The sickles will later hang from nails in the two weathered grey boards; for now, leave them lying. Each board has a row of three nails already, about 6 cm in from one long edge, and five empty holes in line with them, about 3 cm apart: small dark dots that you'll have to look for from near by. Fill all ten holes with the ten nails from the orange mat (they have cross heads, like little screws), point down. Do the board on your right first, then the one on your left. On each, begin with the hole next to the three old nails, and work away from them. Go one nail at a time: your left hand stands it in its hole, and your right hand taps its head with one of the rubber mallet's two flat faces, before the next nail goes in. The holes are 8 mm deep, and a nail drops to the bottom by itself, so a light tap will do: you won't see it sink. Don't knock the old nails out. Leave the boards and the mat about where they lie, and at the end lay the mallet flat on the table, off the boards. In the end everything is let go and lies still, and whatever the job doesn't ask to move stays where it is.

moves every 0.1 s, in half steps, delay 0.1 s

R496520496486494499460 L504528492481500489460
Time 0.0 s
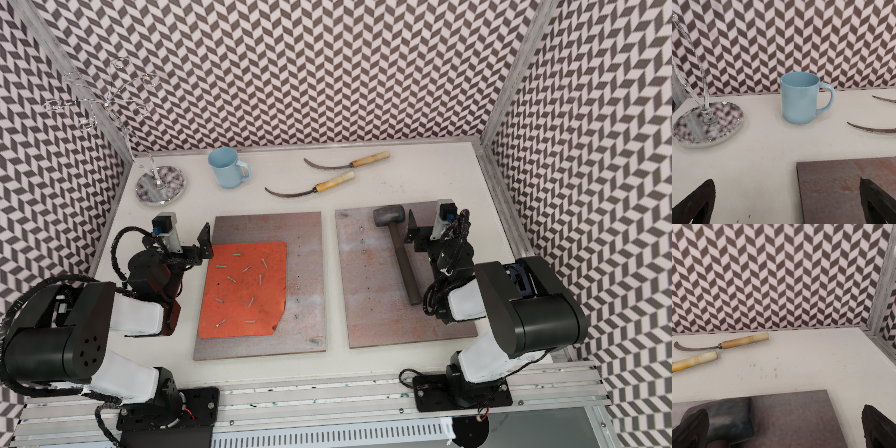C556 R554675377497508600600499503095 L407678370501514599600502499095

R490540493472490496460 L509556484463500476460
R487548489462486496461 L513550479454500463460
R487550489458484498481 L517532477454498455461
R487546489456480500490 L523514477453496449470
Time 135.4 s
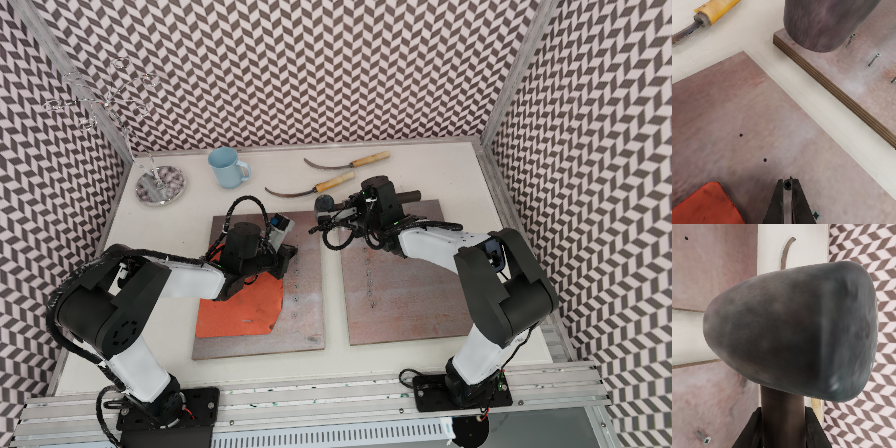C556 R502682386454558568490421561024 L470700365559558556576485436005

L502508500
L502510498
L502512498494500502496
L502512498494500502496
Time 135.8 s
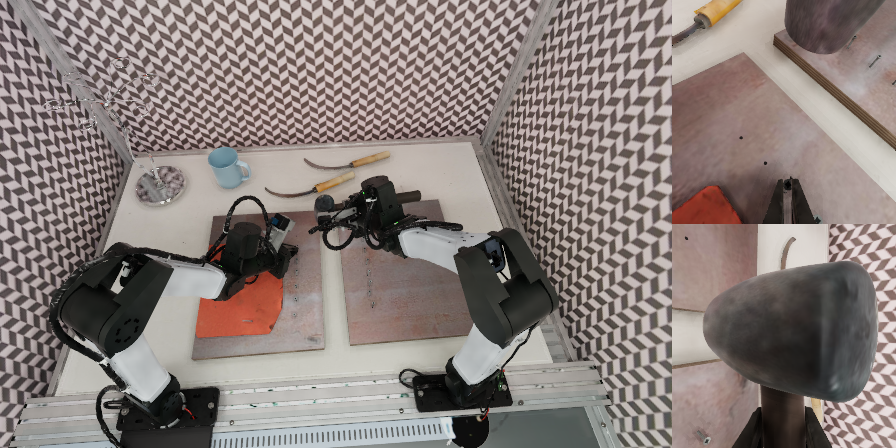C556 R502682386454558568490421561024 L470701365559558556576485437005

L500510500494500502496
L500508500
L500506498
L500504498
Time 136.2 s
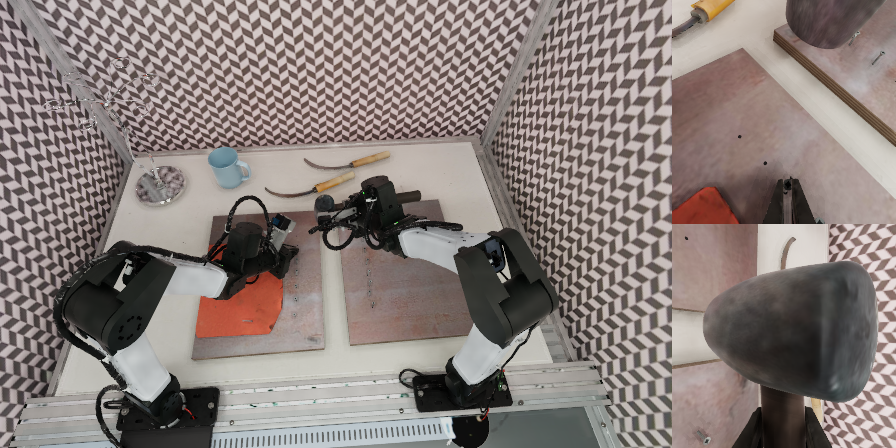C556 R502682386454558568490421561024 L471702365559559556576484437005

hold
hold
L500504498
hold
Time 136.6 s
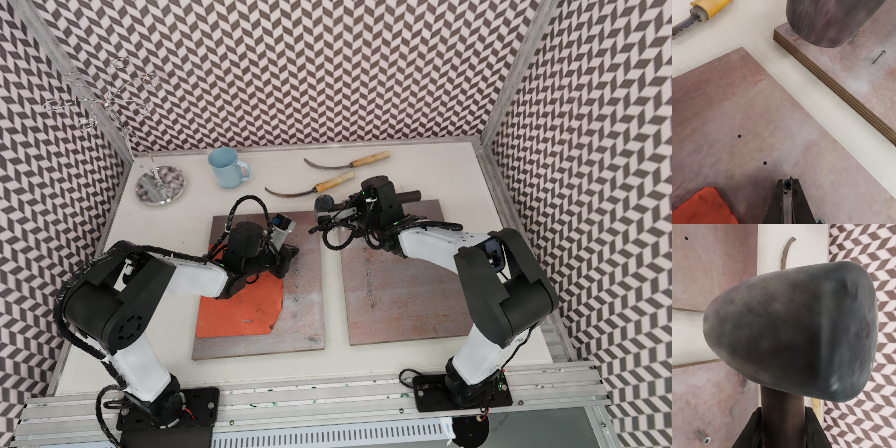C556 R502682386454558568490421561024 L471702365559559555576484437005

hold
hold
L500502498500500500514
L500500498500500500509
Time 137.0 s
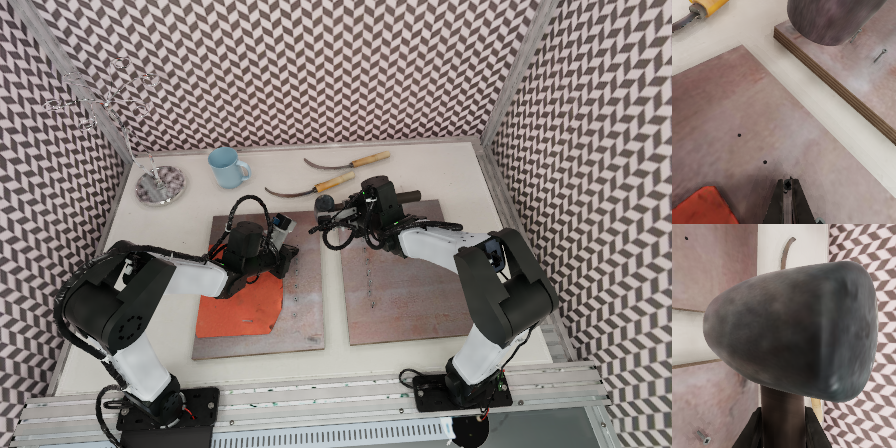C556 R502682386454558568490421561024 L471702365558560555576484437006

L500500500500500500506
hold
hold
hold
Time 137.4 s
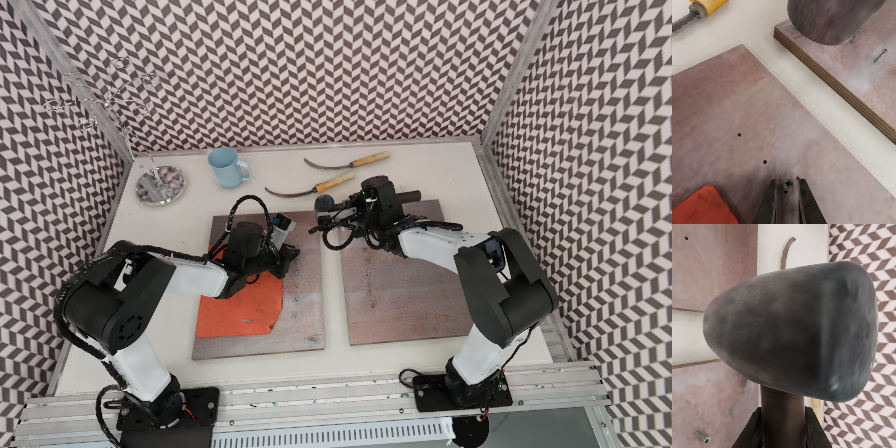C556 R502682386454558568490421561024 L471702365558560555576484437014

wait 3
L488476491
L479454483
R475502487500496500490 L443436473493494512500
R451502473500490500490 L411428471491490522500
R420502454500482498490 L380448465480486535500
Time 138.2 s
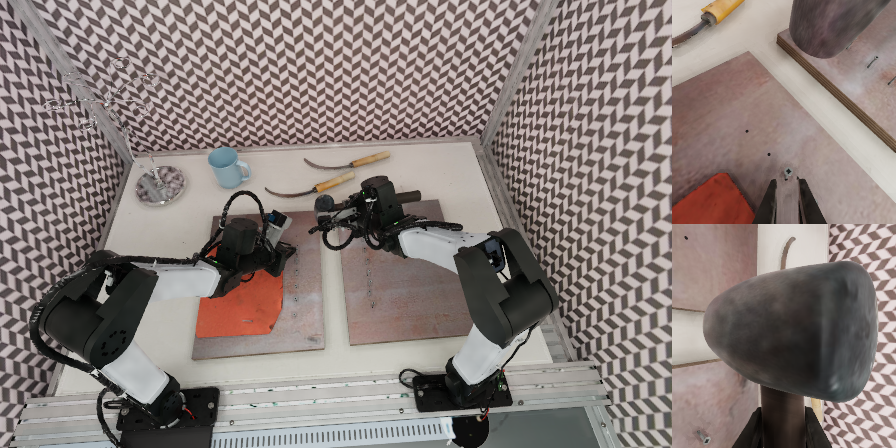C556 R501682385454558568489421560024 L465693364556561556578485439014

R395502436500476498490 L364472460469486544500
R405502443498480498490 L354484452461488552500
R426502456498486498490 L351488440455492554500
R463528482494494496490 L371498415451514557500
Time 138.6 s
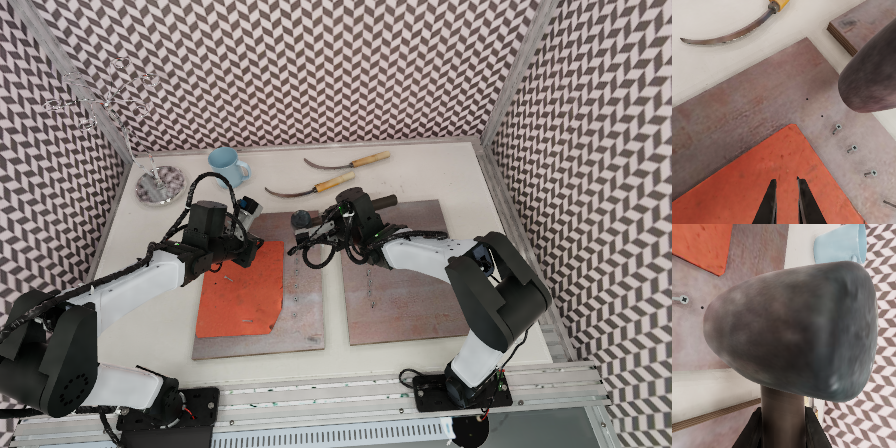C556 R484681374444557560480421557024 L444685362536577553586494449014

R488556495489500489490 L390508392449534561500
R502580502485504487490 L437524372453560559500
R504586500483504485490 L472534362457576554500
R506580498483502487490 L497538366465586548500
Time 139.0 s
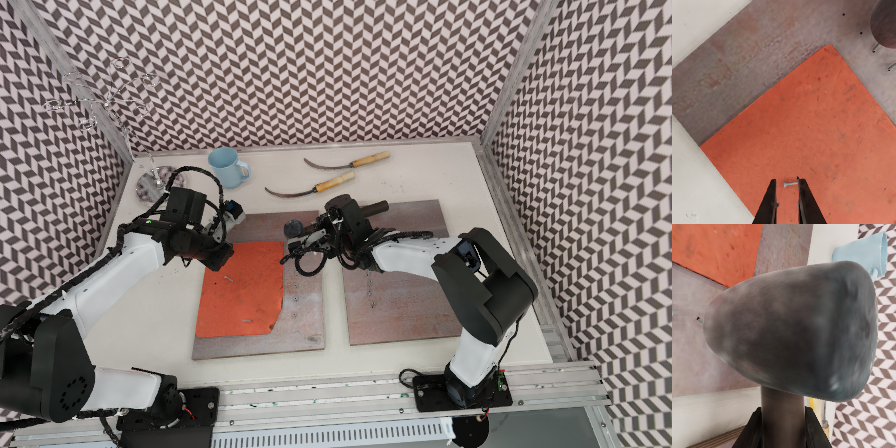C556 R483691373448564557476425562024 L432687350520593530575505435014

R506576496485502487490 L515534375472592540500
R506560494487500489490 L521534381478592537500
R509560490487500489490 L519538381478592535500
R508504492496500496490 L514534389480586533500
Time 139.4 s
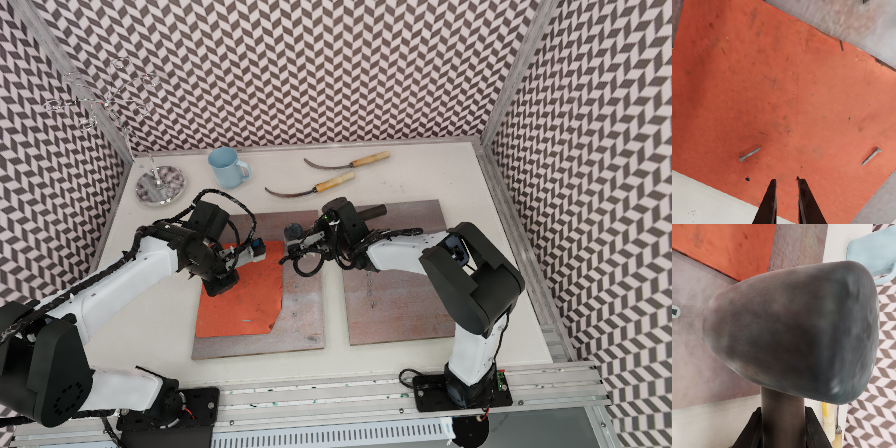C556 R482693374448564557477425562024 L438692334512599511537506407014

R506450494506500504490 L510530400480580531500
R504430496510500507490 L500524422485562525500
R504412496513500511490 L494520436485548521500
R523432521512506507490 L485516453487528515500
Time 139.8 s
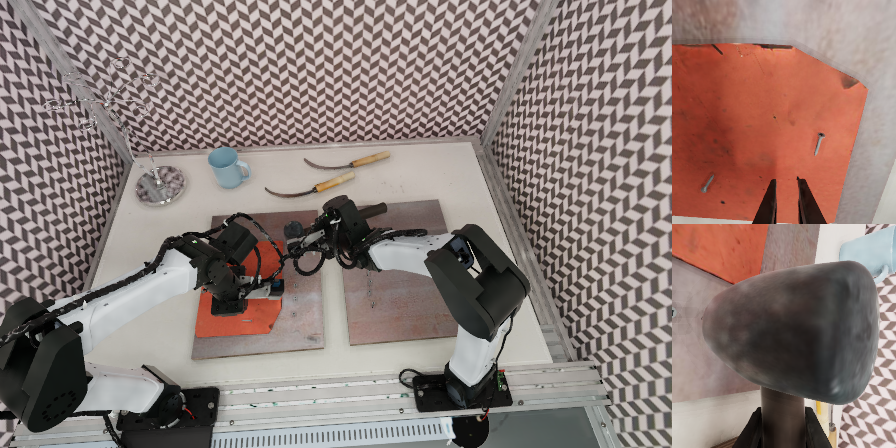C556 R482686374446560559479423560024 L443695324504600505502504400014

R546464543506512502490 L482514465487516513500
R570492566500518498490 L482510471489508509500
R582496581500520496490 L482510471490506507500
R572496574500518498490 L483508473492506508500
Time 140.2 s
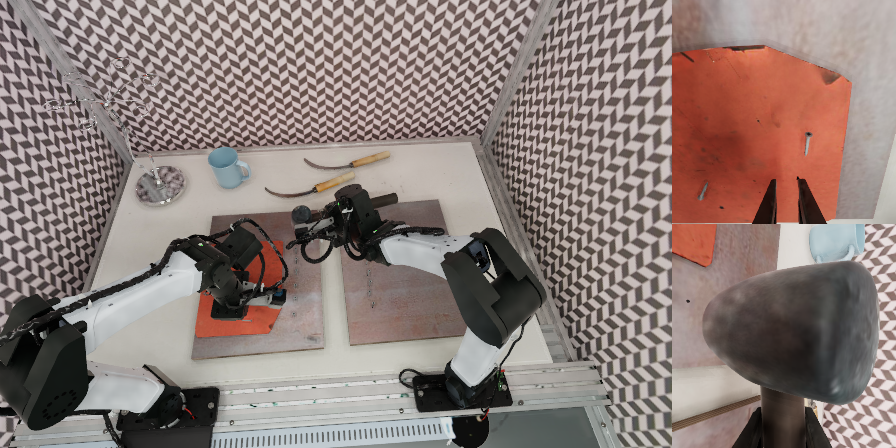C556 R492681383451557566487420559024 L442695323502600503497503400014

R557502561498512498490 L483508473492506508500
R538512538496506496490 L485504477492504506500
R525516527494502496490 L491500485494502504500
R511514513494498496490 L494498492
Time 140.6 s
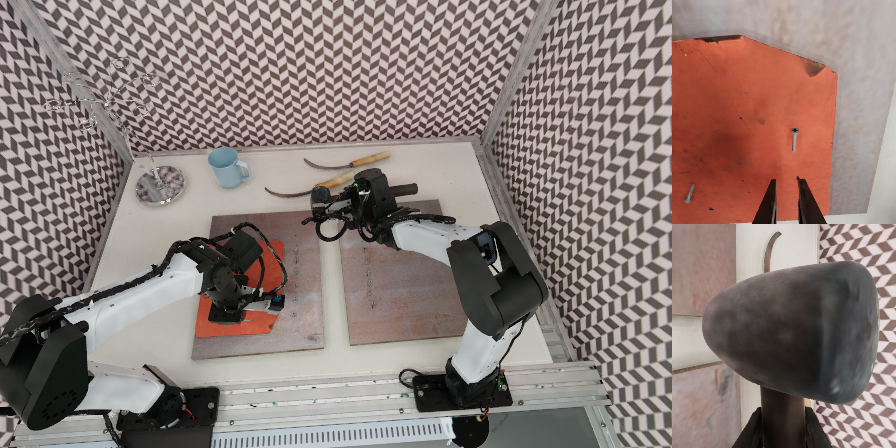C556 R501680392458557571492420559024 L440697320499600499495499400014

R502512506496496498490 L498498496
R496510502496494498490
R496510502496494498490
R496508502496494498490
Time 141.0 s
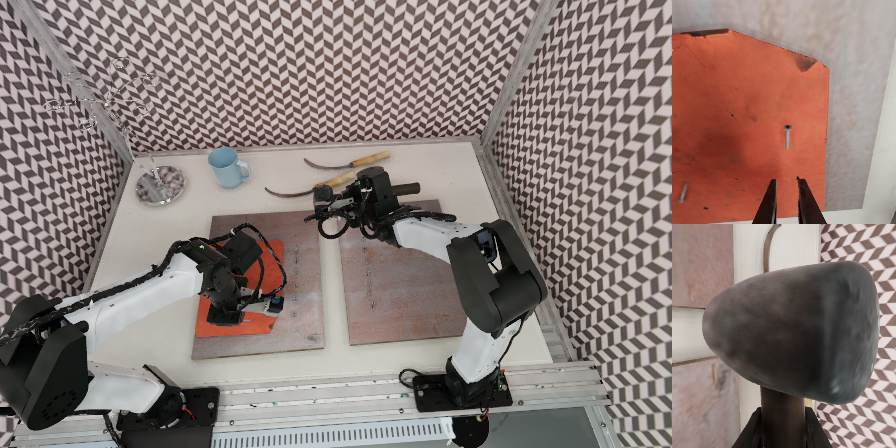C556 R502680392458557570492420560024 L440697320498600498494498400014

R498508502
R498508502
R500508500
R500506498
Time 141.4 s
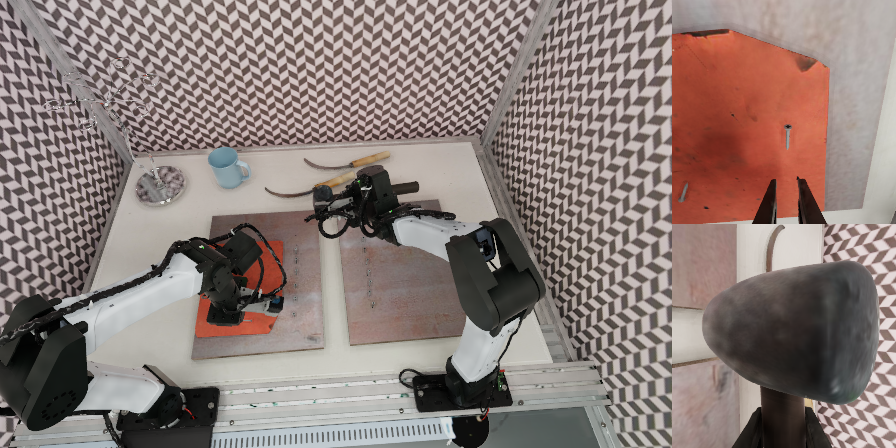C556 R501681393457558569490421561024 L440696320499600499494499400014

hold
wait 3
L506514500
L510530499
L514542499
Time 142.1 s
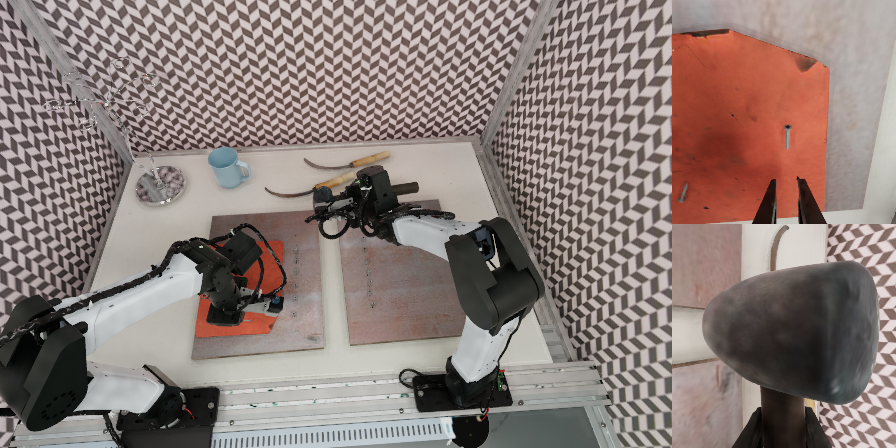C556 R501682393457559568489421561024 L440697319499600499494499400014

L518548501
L518542505
L518532507502500498500
L514524509
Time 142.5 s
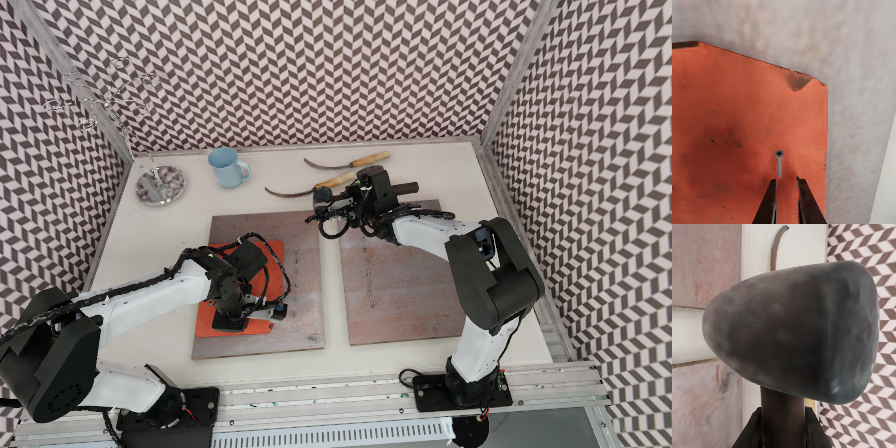C556 R501682393457559568489421561024 L442703318498600498493498400014

L510520509
L506516504
L504512502
L504510502
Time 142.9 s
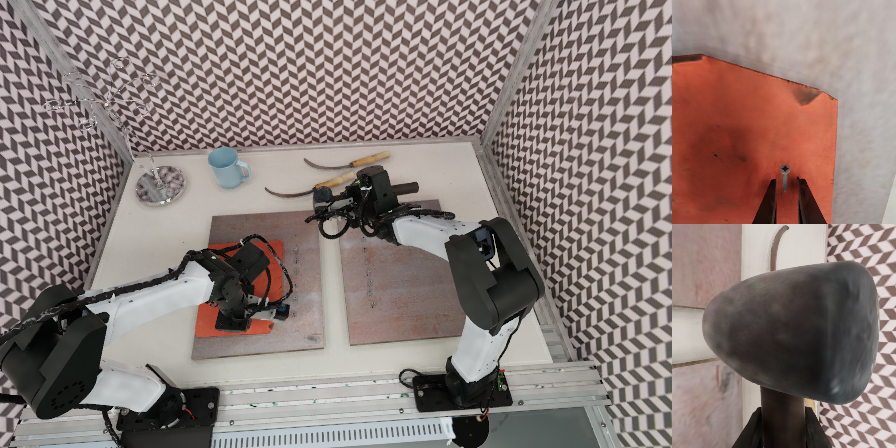C556 R501682393457559568489421561024 L442704319499600500493500400014

L504510502
L502510500
L502508500
L502504500
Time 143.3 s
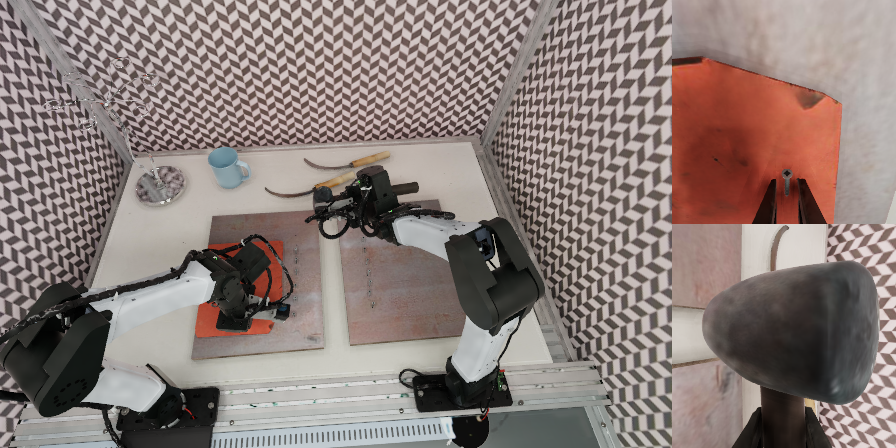C556 R501682393457559568489421561024 L443705319499600499493499400014

L502504500
L502504500
L500504498
L500504498
L500504498
L500504498
L500504498
L500504498
L500504498
L500504498498500500487
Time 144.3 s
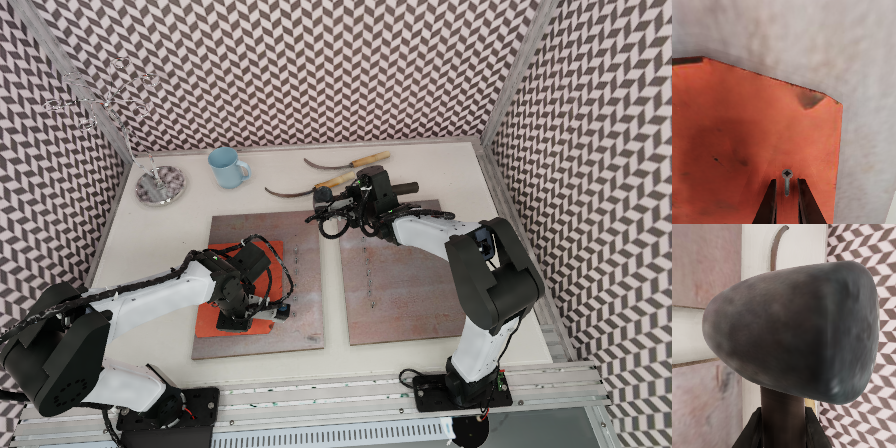C556 R501682393457559568489421561024 L443705319499600499494499400014

L500504498500500500487
L500504496
L498504496
L498504494
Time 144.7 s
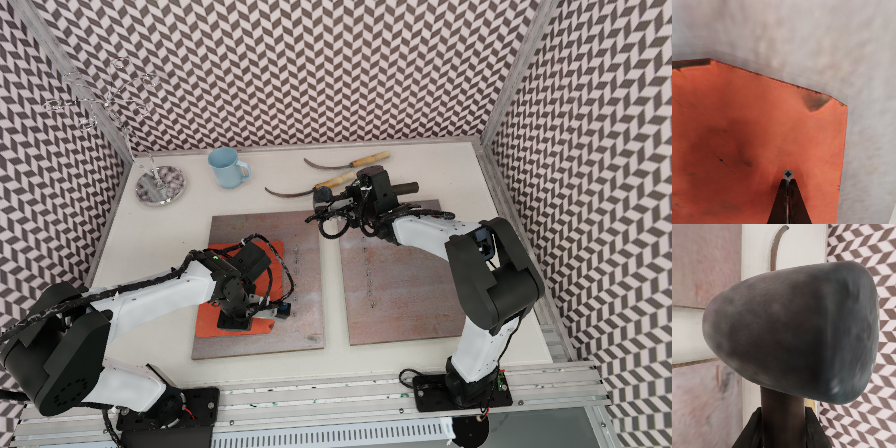C556 R501682393457559568489421561024 L443705320499600500494500400001

L498504494
L496504494
L496504494
L496498494
L496492494
L498492494498540502500
L498492496498580500500
L498496496498574500500
L498498496498552500500
L498498496498528500500
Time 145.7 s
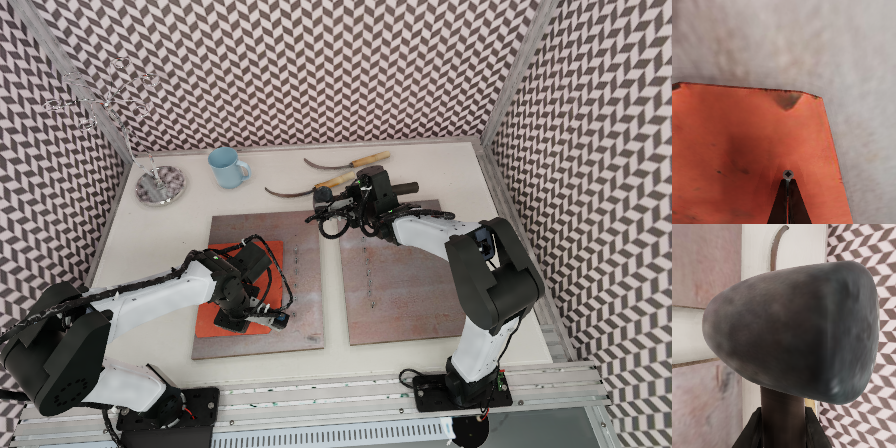C556 R501682393457559568489421561024 L443705320499600501466500406001

L496498494498516500500
L496498494498510502500
L496498494498506502500
L496498494
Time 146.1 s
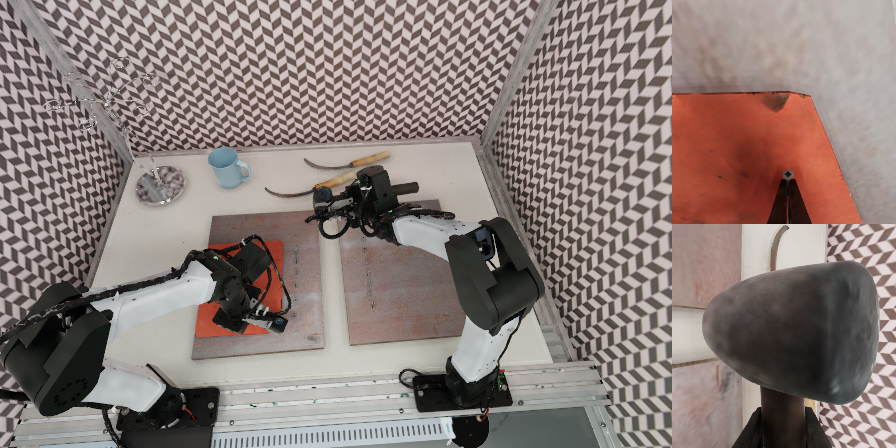C556 R501682393457559568489421561024 L443705320500600501462501408001

L496498494
L496498494
L496498494
L496498496
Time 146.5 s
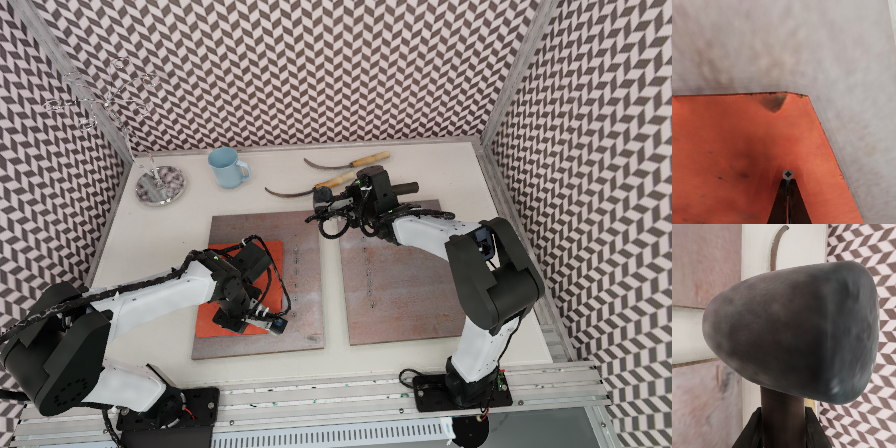C556 R501682393457559568489421561024 L443705320500600501460501408001

L496498496
L496498496
L496498496
L496498496
hold
L502498504
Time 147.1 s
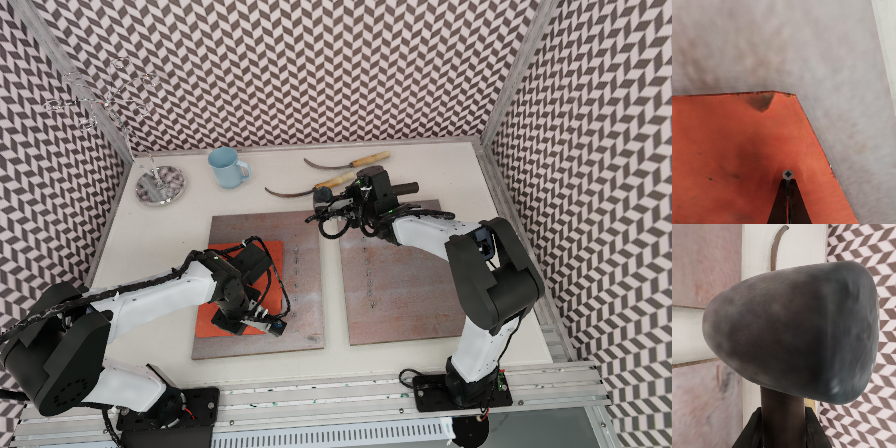C556 R501682393457559568489421561024 L442705318498600498460497409001

L506498508
L505498510
L505498510
L505498510504498496516
L506498508504500496516
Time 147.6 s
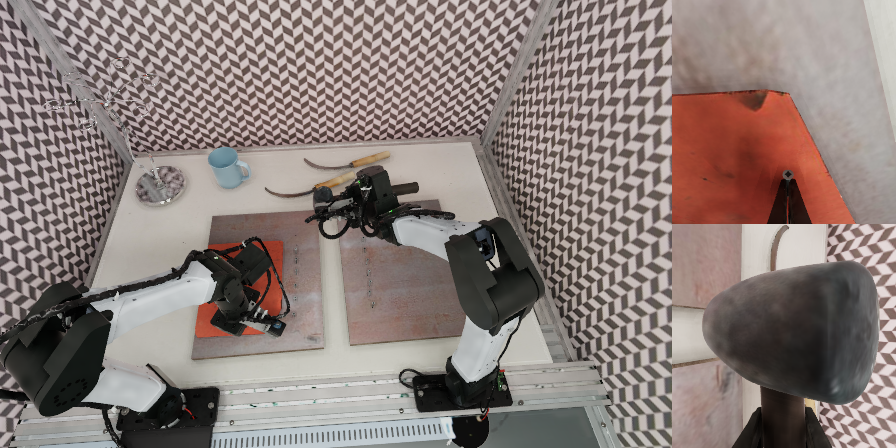C556 R501682393457559568489421561024 L442705318498600498460497409004

L506498508502500496512
L506498506
hold
hold
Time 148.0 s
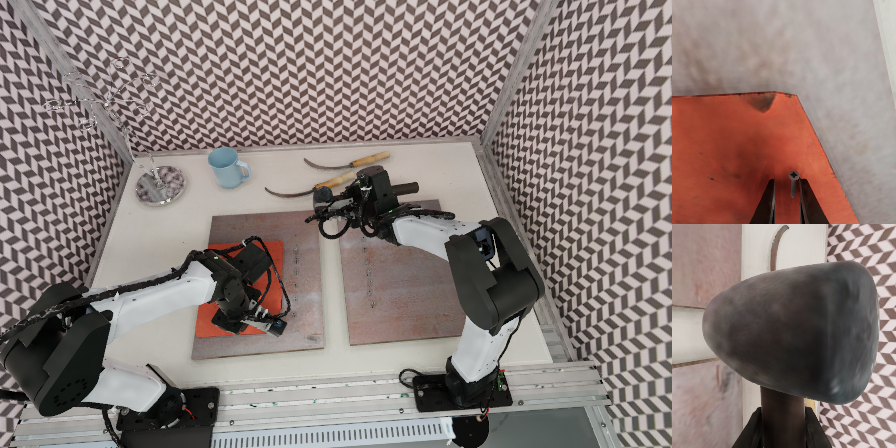C556 R501682393457559568489421561024 L443705319499600499460499408016

L502476500500500502500
L500454500502500506500
L500444502512498533500
L496444502523498559500
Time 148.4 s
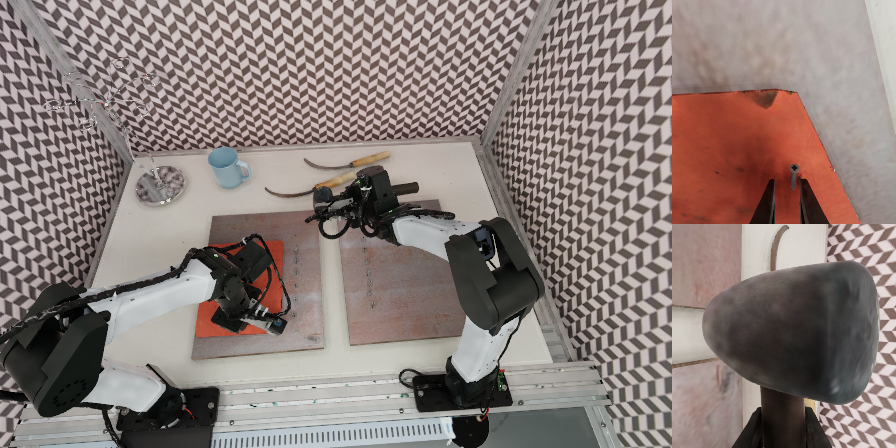C556 R501682393457559568489421561024 L444701320497600501459499409016

L486462499526496566500
L468480500527492562500
L456486504520488543500
L463484510516490529500
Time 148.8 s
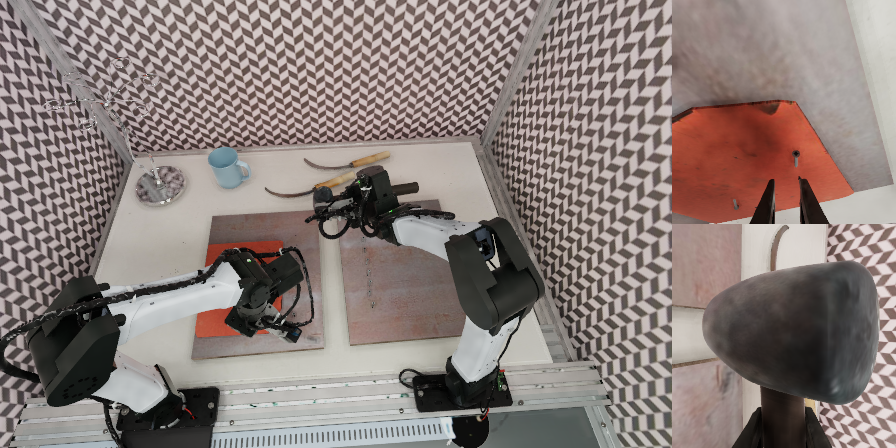C556 R501682393457559568489421561024 L446698318473596511457498410016

L477486511511492517500
L485488509507494512500
L490492507505496510500
L492492506503498510500
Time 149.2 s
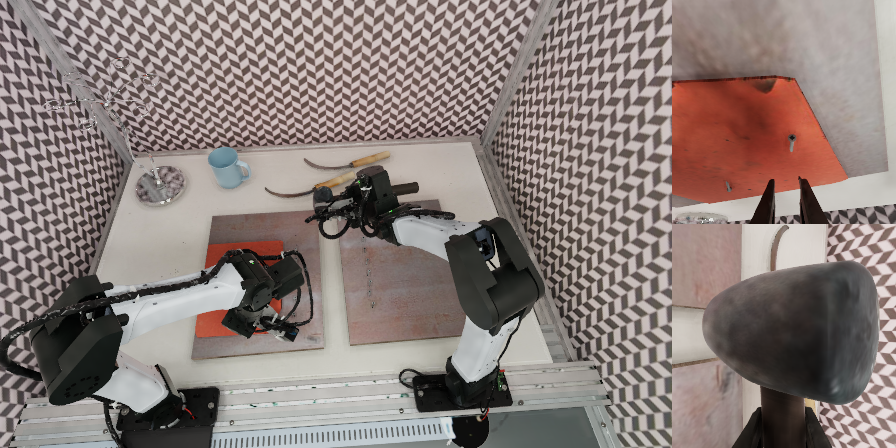C556 R501682393457559568489421561024 L444696319468594513460499408016

L492496504504500508500
L494496502
L496498500
hold
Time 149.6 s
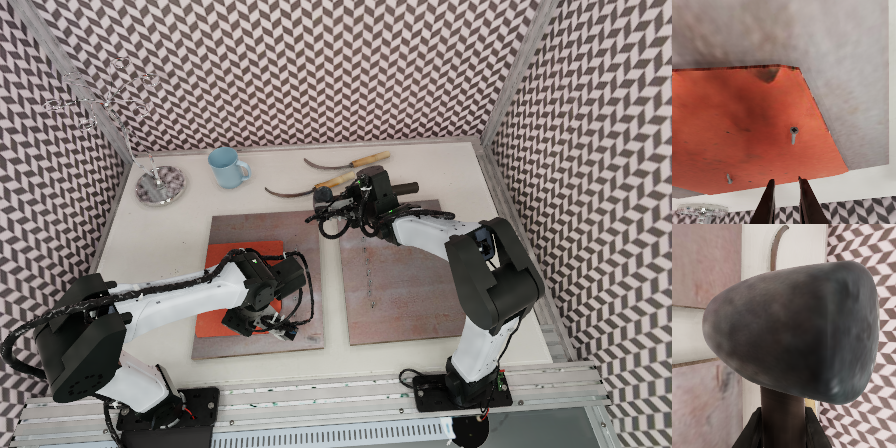C556 R501682393457559568489421561024 L443696319465593514460499408016

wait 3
L504514496
L506530492
L511542491
L509552488500498498500
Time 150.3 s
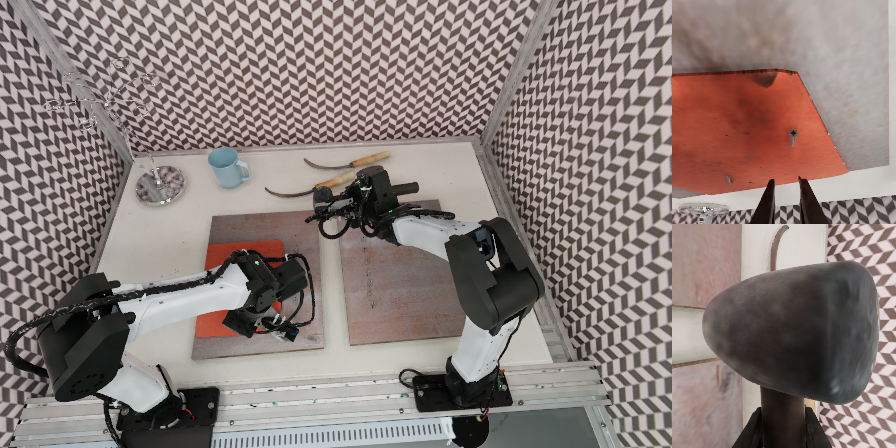C556 R501682393457559568489421561024 L443698319464592514459498409016

L509544490
L508534492500496496500
L508526496500496494500
L504522496
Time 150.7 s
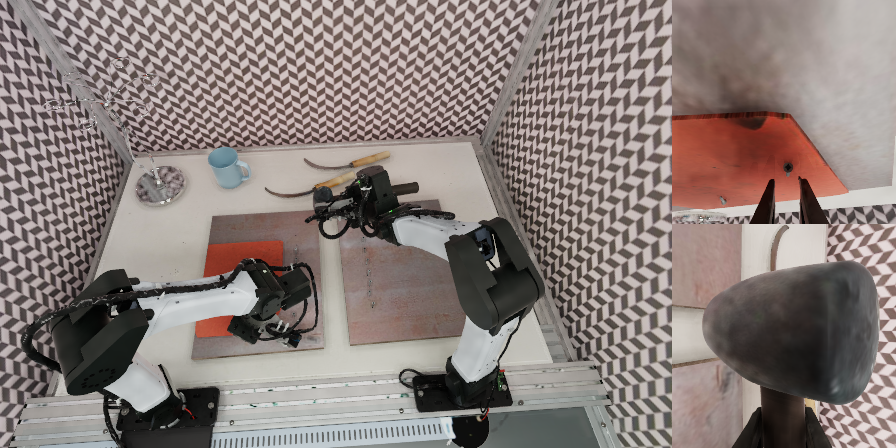C556 R501682393457559568489421561024 L444703318464592515460499408016

L500518496
L498514496
L498512496
L498512494
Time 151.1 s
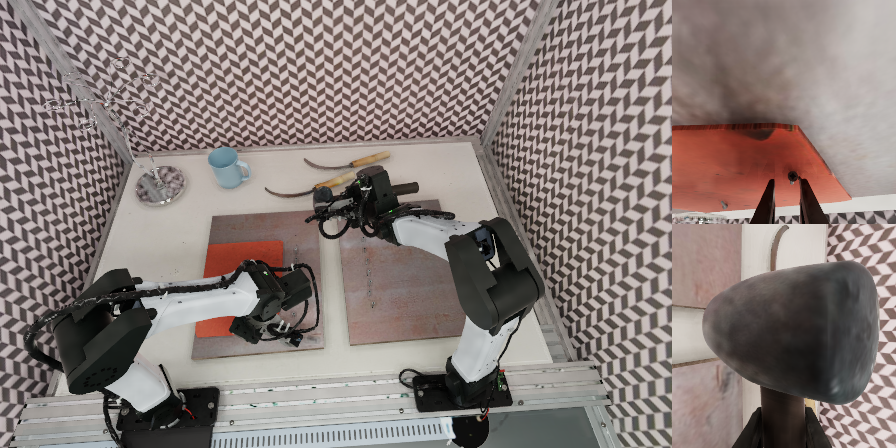C556 R501682393457559568489421561024 L445703318465592515460500408016

L496512494
L498508496
L500506496
L502502498
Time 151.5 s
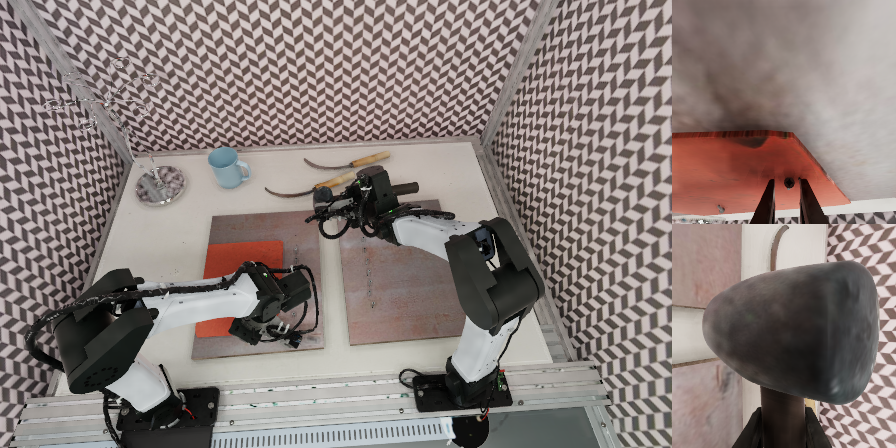C556 R501682393457559568489421561024 L444705318465592515460500408016

hold
hold
L500502498498500500484
L500500498500500500484
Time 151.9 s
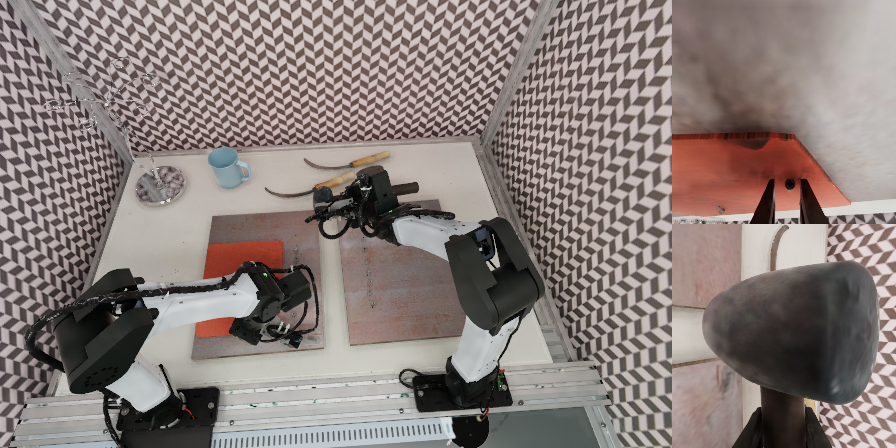C556 R501682393457559568489421561024 L444705317465592515460499408005

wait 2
L504478496498496496500
L506454494496494494496
L521436517499478474496
L534420546509464454496
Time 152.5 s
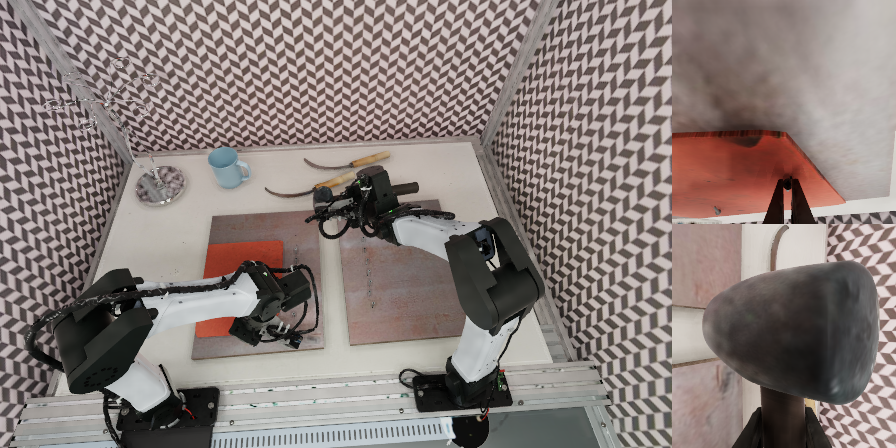C556 R501682393457559568489421561024 L445702317467594512463498407005

L538422570513450441496
L538432576516446437496
L545444583516446431496
L551446587518446427496
